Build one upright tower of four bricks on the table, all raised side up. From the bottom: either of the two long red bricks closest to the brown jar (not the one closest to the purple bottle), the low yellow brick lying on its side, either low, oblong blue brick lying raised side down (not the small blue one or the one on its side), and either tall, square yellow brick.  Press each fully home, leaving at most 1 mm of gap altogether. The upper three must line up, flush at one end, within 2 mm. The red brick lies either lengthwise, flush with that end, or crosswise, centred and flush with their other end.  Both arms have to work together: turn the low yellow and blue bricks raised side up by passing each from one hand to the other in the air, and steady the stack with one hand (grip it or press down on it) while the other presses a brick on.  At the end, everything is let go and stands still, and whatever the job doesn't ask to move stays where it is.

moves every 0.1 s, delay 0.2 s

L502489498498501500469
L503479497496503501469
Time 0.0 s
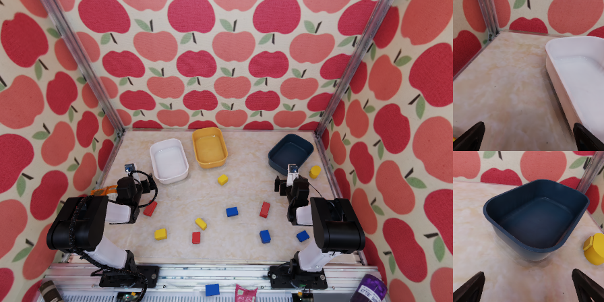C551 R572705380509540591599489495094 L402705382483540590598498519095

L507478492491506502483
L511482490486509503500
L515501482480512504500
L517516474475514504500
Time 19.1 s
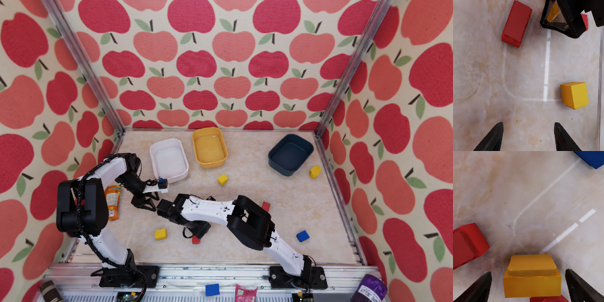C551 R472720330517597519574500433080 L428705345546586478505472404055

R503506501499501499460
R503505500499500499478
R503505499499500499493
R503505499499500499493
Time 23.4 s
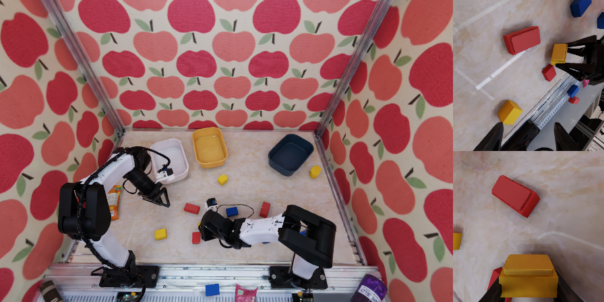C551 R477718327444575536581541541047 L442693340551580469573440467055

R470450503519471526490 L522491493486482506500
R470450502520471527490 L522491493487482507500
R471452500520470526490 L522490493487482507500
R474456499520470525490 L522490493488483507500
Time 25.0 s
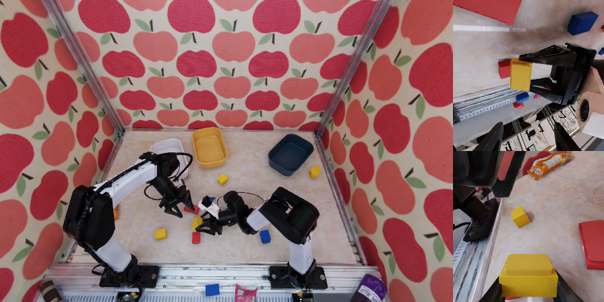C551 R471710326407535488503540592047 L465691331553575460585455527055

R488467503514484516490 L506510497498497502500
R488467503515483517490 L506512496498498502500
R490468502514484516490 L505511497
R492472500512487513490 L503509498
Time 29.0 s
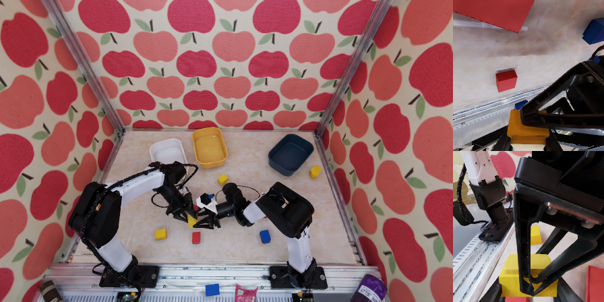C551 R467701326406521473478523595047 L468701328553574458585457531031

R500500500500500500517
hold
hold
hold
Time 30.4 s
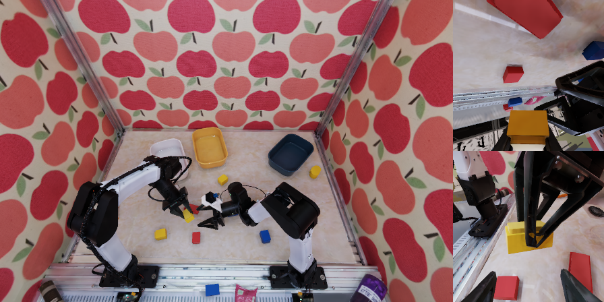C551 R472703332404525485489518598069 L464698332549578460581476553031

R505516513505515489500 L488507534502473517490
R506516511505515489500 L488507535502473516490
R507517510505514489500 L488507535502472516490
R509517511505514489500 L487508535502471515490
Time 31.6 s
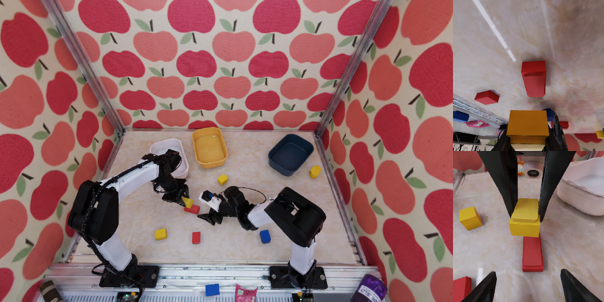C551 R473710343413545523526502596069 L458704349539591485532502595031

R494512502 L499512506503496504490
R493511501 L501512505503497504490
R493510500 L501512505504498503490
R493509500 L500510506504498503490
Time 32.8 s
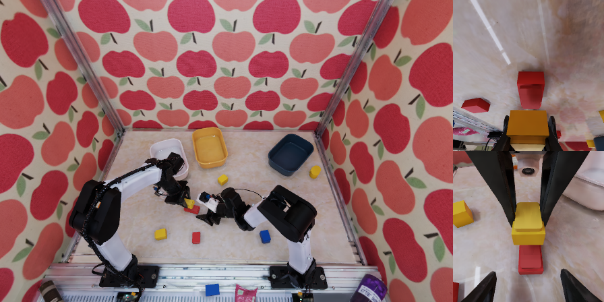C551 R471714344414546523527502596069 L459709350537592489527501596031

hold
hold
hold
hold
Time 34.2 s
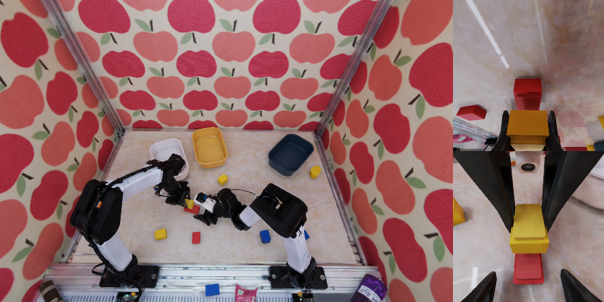C551 R468718346415546524527500596069 L459711350535593490526500596031

R496503502
R498500501
hold
hold
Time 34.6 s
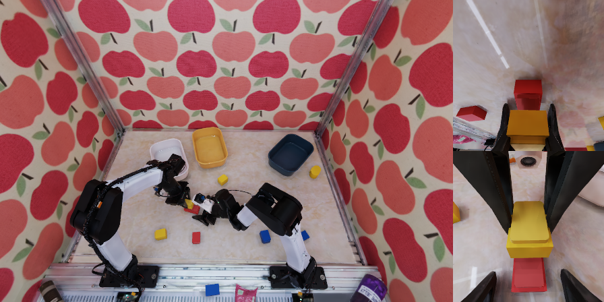C551 R466720346415547524527500596069 L459711350534593490526500596031

hold
hold
R501500500499500500460
R501500500499500500460
R501500500499500500472
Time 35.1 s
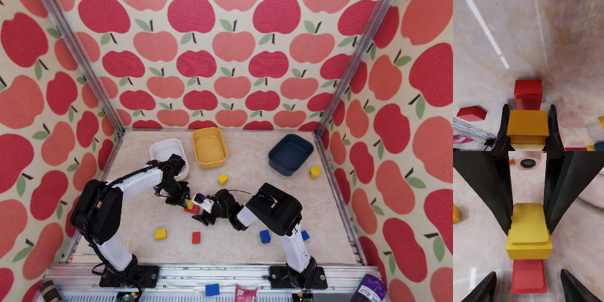C551 R466720346415546524527500596052 L459711350534593490526500596031

R501500500499500500492
R501500500499500500493
R501500500499500500493
R501502500 L501503500
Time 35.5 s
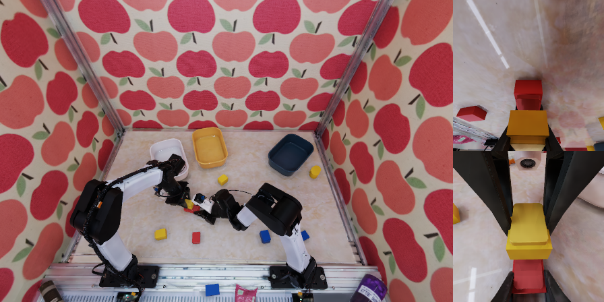C551 R466720346415546524528500596031 L459711350534593490526500597031

R502503499 L502506499
R502503499 L502507499
R502503499 L502508500
R502503499 L501508502
R502503499 L501508502
R502503498 L501508502
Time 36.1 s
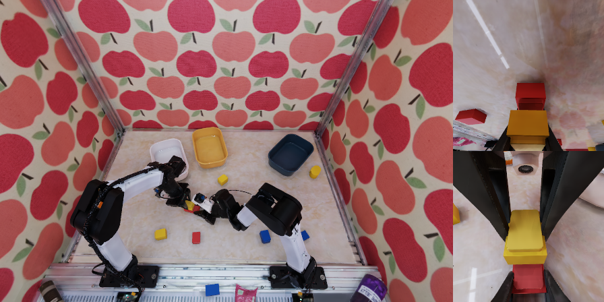C551 R466720346415546524528500596031 L459713349535593491526500596031

R501503498 L500508501
R501503497 L500509500
R502503498 L500508500
R502503498 L500507500
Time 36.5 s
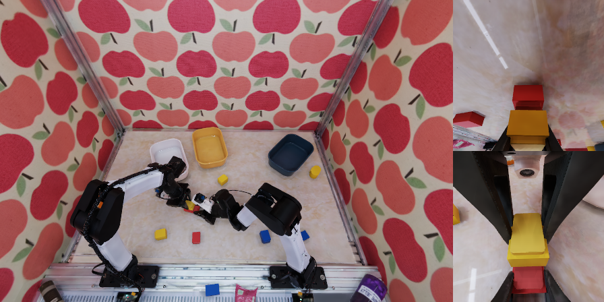C551 R466720346415546524527500596031 L459714349535593492526499596031

R502503498 L500506500
R501503498 L500506500
R501503499 L500506500
R501503499 L500506500
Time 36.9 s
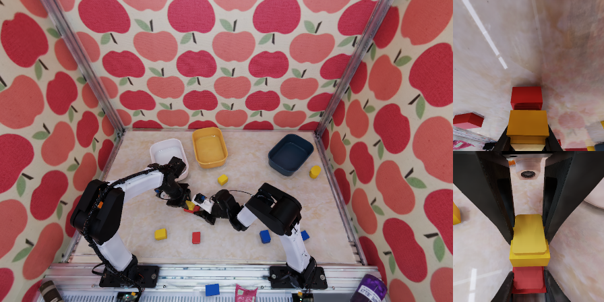C551 R466720346414546524527500596031 L460714350535593492526498596031

R501503499 L500504500
R501503499
R501503499
R501503499
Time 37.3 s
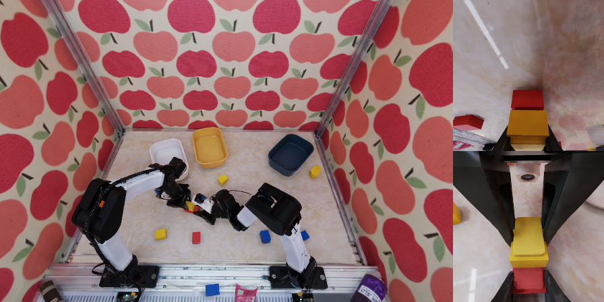C551 R466720346414546524527500596031 L459715349535593490526500597031

R501503499
R501503499
R501502499
R501502499
R502503500 L498501499498499499490
R501502500 L496501498497498498490
R501502499 L497502497498501498490
R501502499 L499502497499505497490
R501502499 L501501496498501498490
R501502499 L503501496496495498490
R501502499 L504501496498499497490
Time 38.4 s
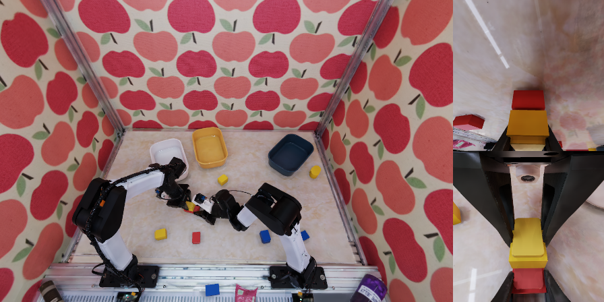C551 R466720346414546524527500596031 L460715349536593490527500596031

R501502500 L505500496500505496490
R501502500 L505500496498501496490
R501502499 L506500495496496497490
R501502499 L506499495497500496490
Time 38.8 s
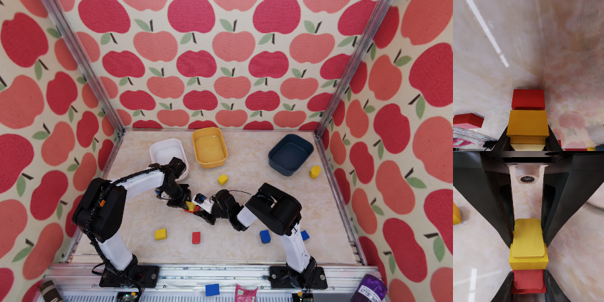C551 R466720346414546524527500596031 L460715349537592490526500596031

R501502499 L507497495500506495490
R501502499 L507497495499502495490
R501502499 L508496495497498495490
R501502499 L505499495499500500490
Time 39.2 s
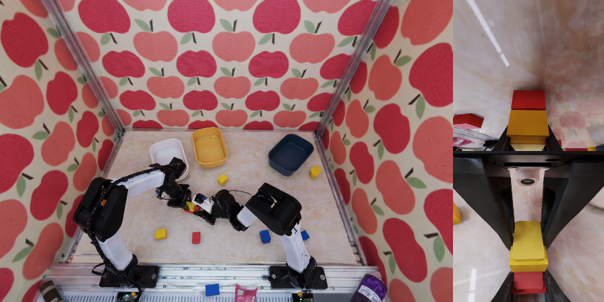C551 R466720346414546524527500596031 L460716349537592489526501596031

R501502500 L501503495501503504490
R501502499 L499505495500499508507
R501502499 L496507496499494511500
R501502499 L497507496499494510500
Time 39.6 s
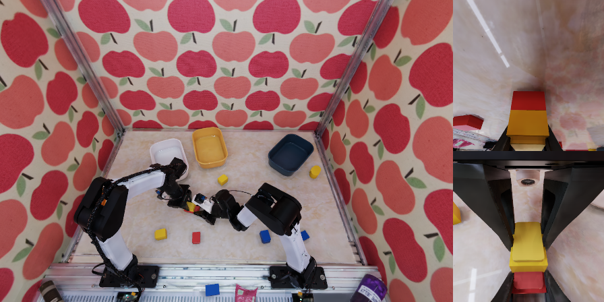C551 R466720346414546524527500596031 L460716349535593489526501596031

R501502499 L496507495500500507500
R501502500 L495508495501507504500
R501502500 L495508495499504503500
R501502500 L494508494498501503500
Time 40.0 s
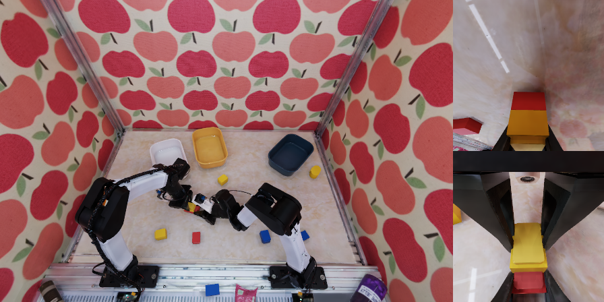C551 R466720346414546524527500596031 L460717349530595491525501597031

R501502500 L496505496499500501500
R501502500 L498501498499499499500
R501502500 L498502498
R501502500 L498502498
R501502500 L497502498
R501502501 L497502498
R501502500 L497502498
L497502498
L498502497
L498502497
L498502497
L498502497
R501502501 L498502497
L498502497
L499502497
R501500500 L498501497
R501499499 L498500497
R500499499499501499537 L498500497499500500525
R500500499499501499537 L499500497499500500525
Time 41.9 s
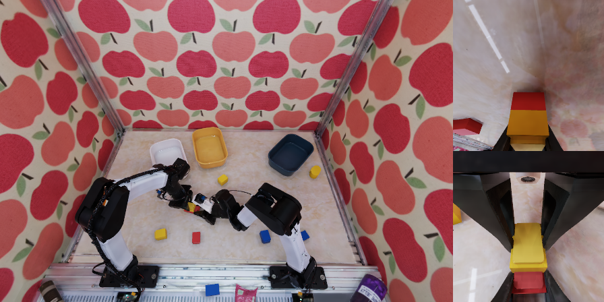C551 R466720346414546524527500596031 L460717349530595491526501597031

R498493503502500501523 L499498499500500500515
R499494505 L501493502
R498494505 L501492503
R498494505 L501492503
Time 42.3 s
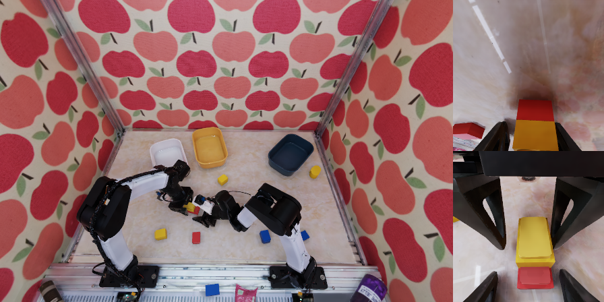C551 R467721344415547522526502597067 L460719348529595489526504596055

R504489503502501500512 L498486503
R511483501502501500512 L496479504
R521474500500504499507 L491468505504502499500
R528464500498507500500 L489459506507504499500
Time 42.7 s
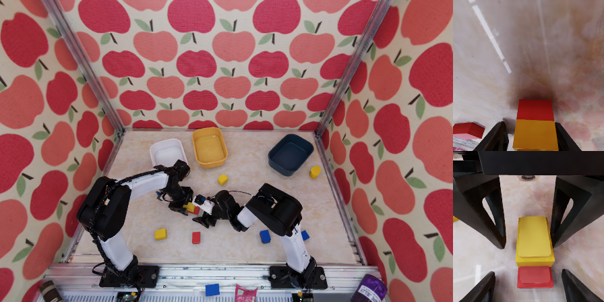C551 R468721344416550522527503596078 L459718347529595489526504597055

R520461503496512500500 L491462504512508500500
R509458507497515501500 L494469501515511501500
R501459511497517501500 L496479499517512502500
R501461510497519501500 L497487498518513503500
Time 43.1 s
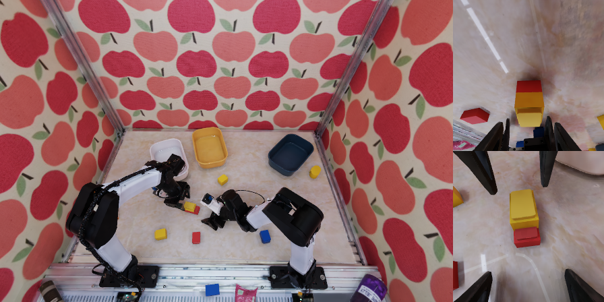C551 R480718343426561527540508591078 L457707350531595497529493595055

R501457510498520502500 L500491498519514503500
R501452511500521503500 L503489502522514502500
R503453512502522504500 L504487506524513501500
R504456512503523504500 L504486507525513501500
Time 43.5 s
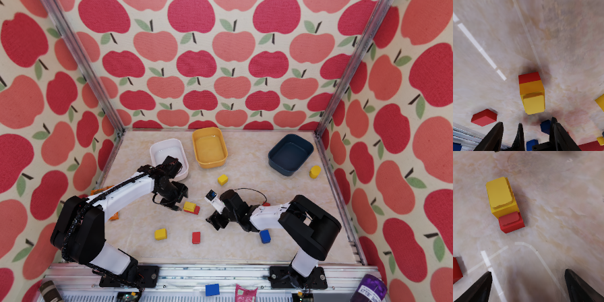C551 R487716342441573535560511579078 L456704347530595507540481590055

R507464510503523503500 L504485509525512502500
R509469511504524504500 L505484509525512502500
R510471511507524505500 L505483510526512502500
R511471512508525505500 L505482510527511501500
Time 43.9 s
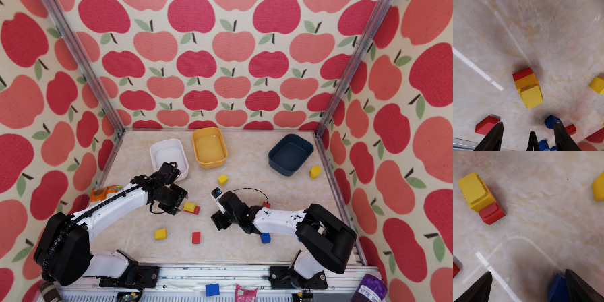C551 R495714340458580544578506563078 L456701346530593522550465579055

R513471511510525506500 L505481510527511501500
R515473510511525505500 L505480511527510501500
R507475510511518507500 L505482512522507501500
R504481512511515508500 L505482513520506500500
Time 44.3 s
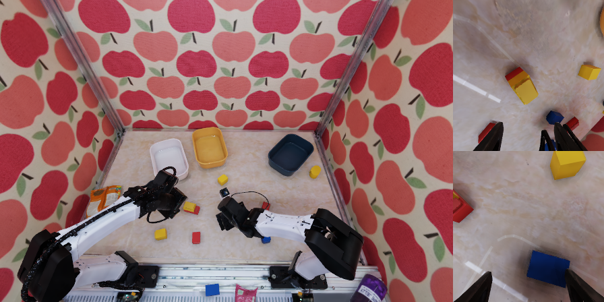C551 R504712340477581554591498542078 L456698344533587537558451565055

R501485513511513509500 L505483512519505500500
R498486513511512509500 L505484510518505500500
R494485513511510510500 L505483510517505500500
R489484513510507510500 L505484511515504499500
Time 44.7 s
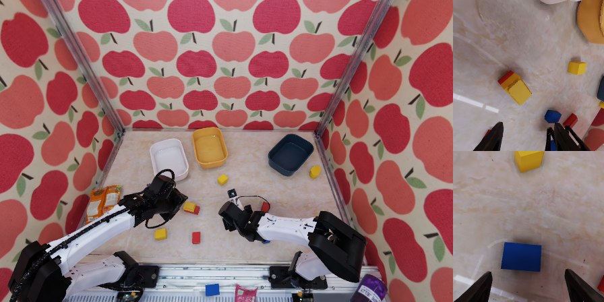C551 R511713340489579560596492528078 L456696344534582546561444555055

R485487512509503510500 L505484511515503499500
R481490512508501511500 L505484509515503499500
R479492512508499511500 L505483509516504499500
R477492514508499512500 L505481509517504499500
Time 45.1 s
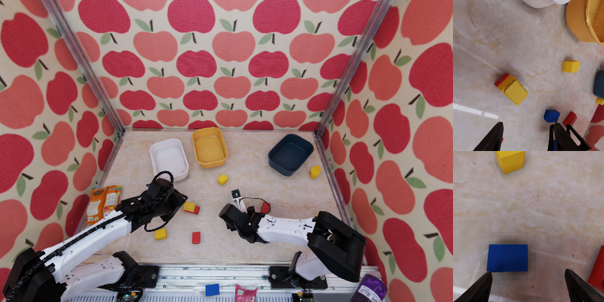C551 R514714340494578563597490521078 L456695344536579551563440549055

R475490515508499512500 L505481509517504499500
R475487515508499512500 L505483509514503499500
R476485514508499512500 L505484510512501499500
R477482514508499513500 L505486511510501499500
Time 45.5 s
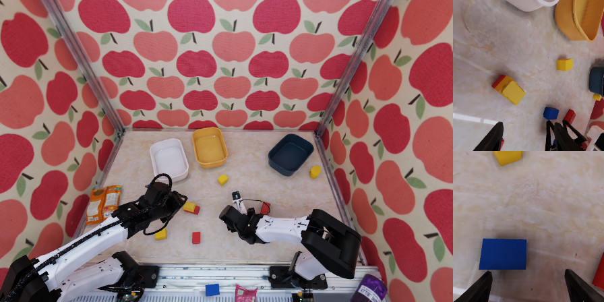C551 R514717340495578562597489521078 L456693344537574556565436542055

R477482514508499512500 L505487510509501499500
R477482513508499512500 L505488510508501499500
R477482513508498512500 L505488509508500499500
R479483513508499511500 L504489508507500499500
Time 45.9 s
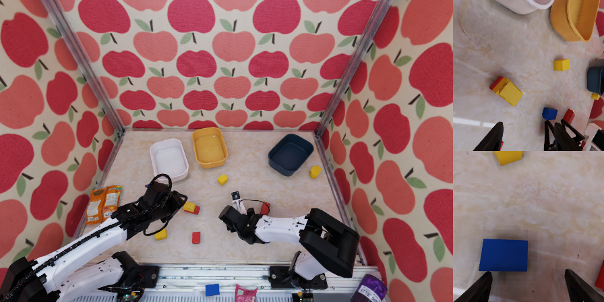C551 R513717341494578563597490521078 L457693345537573557565435540055

R481484511507499510500 L503492506505500499500
R485487509505499508500 L501494504503500499500
R488489507504499506500 L501497502
R491491505503499505500
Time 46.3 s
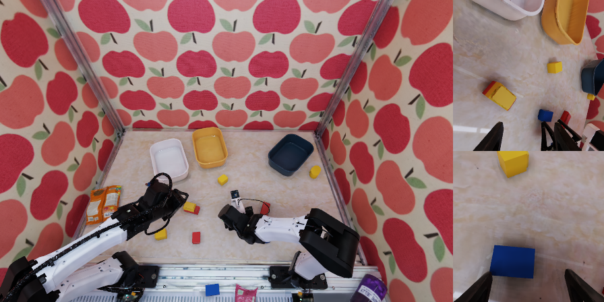C551 R510715343490575566598495521078 L458690346538569561565433536055

R493493503502499503500
R496495502
R498497501
R498497501
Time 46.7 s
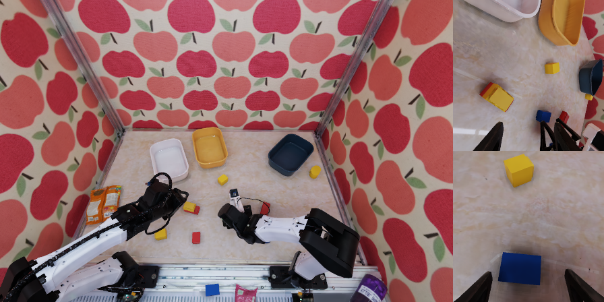C551 R509714344487573568598497522078 L458690347538569562564432536055

R498497501
R498497500
R499498500
hold
hold
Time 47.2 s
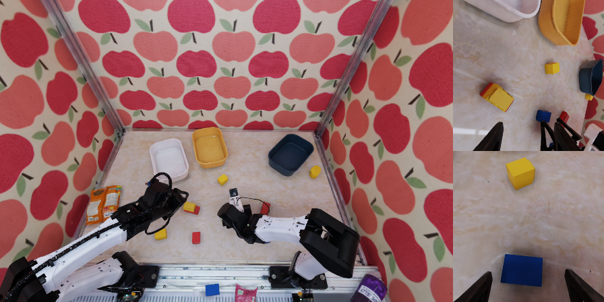C551 R508713344486572568598498522078 L458690347538569562564432536055

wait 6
R496504500499507500500
R493507501499515500500
R493512503500514500500
R500520503500510499500
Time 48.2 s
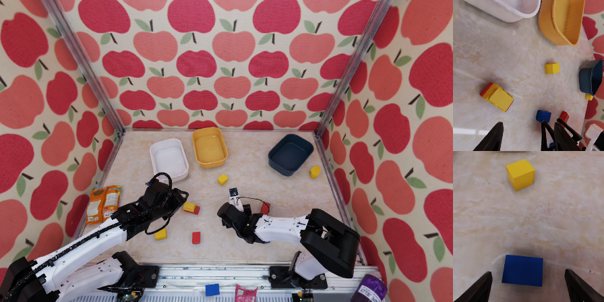C551 R506712345488572568598499519078 L458690347538569562564432536055

R509524503500507498500
R508524505501505498500
R507521504501504498500
R508517503501503498500
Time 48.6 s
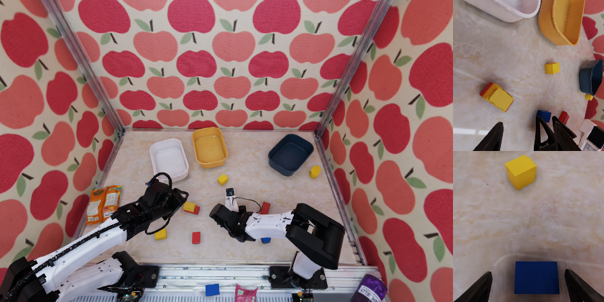C551 R504716345491573568599500513078 L458690347538569562564432536055

R509512502501503499500
R509510502501503498500
R510510500501503497461
R510510500501503497461
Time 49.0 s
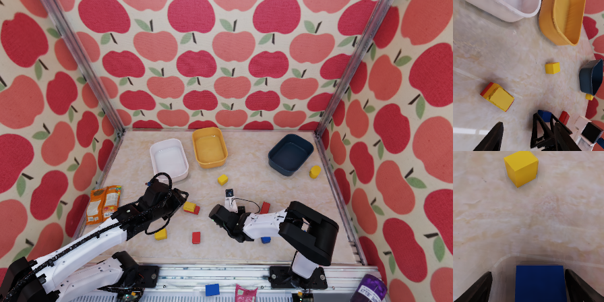C551 R503718346491572568599500512078 L458690347538569561565432536055

R509510500501503497478
R510511499500502497493
R509510498499502497493
R509510497498501497493
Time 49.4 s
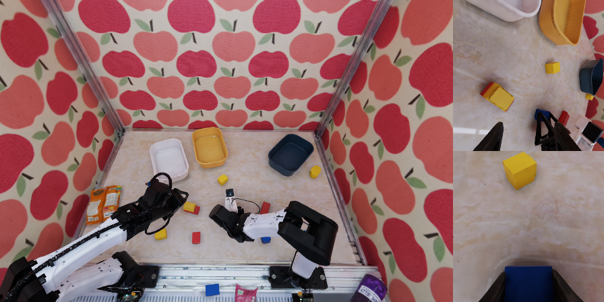C551 R504718347492571570599500511047 L458690346538569561565432536055

R508502496497501496490 L507499498504502498500
R508493495497500496490 L515498497507504497500
R509478498493500499490 L521497495511506496500
R510465502489500502490 L524493498514505495500
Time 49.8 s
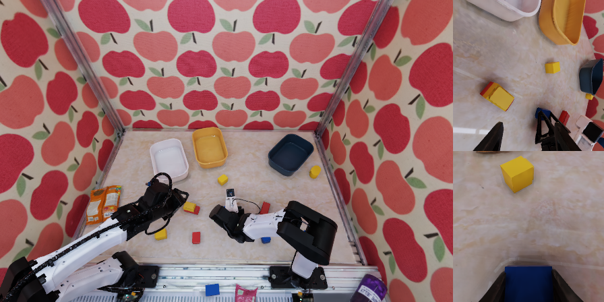C551 R504718347493570571600500510047 L459691345540568561565432534055

R503459505489499506490 L519490502514503494500
R496456509486498511490 L520487504516503493500
R497462508482497513490 L523486504518503492500
R501465509478496515490 L527486501519505492500
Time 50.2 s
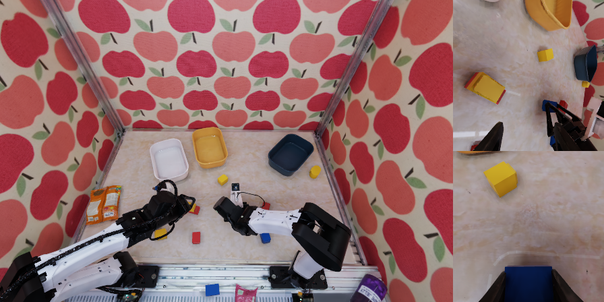C551 R509710349495577564600502505046 L466692343547562563565427523055

R500463508476495517490 L529484501520506492500
R496461506476494518490 L529483503521505492500
R494459505476493519490 L530483503522505492500
R494461502476492519490 L530481502522505491500
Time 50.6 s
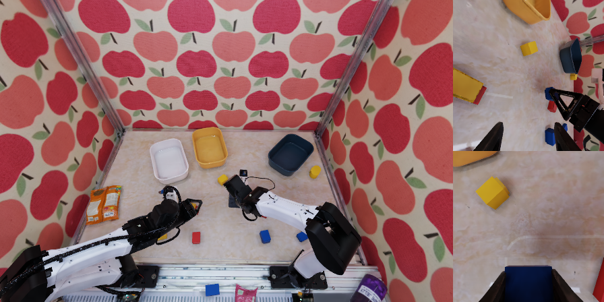C551 R514703356487588546599516497046 L474692340556551566562422508055

R494467499475492519490 L530479502522505490500
R491474490474492519490 L530476502523506489500
R487475484474492519490 L530475501523506489500
R482476476475493520490 L529474499523506489500
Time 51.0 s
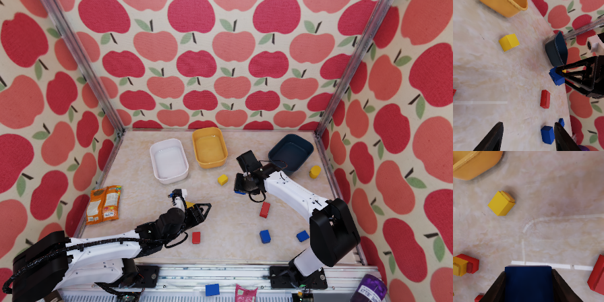C551 R516694361473593527595530490046 L484692338563538567558419491055

R479476473475494521490 L530471498523506488500
R478476472476495521490 L531470501523506487500
R479476475477496520490 L529470504522506487500
R482477480483497517490 L523470504518504488500
